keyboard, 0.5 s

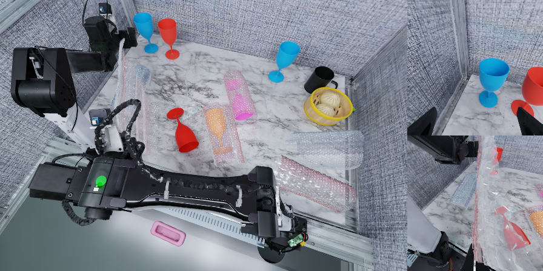R -204 428 207, -16 47 87, 99 5 16, 2. L -333 500 717, 1 23 97, 100 0 -1, 93. Camera 710, 0 90 44, 100 0 0

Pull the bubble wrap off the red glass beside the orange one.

R> a1 r3 x2
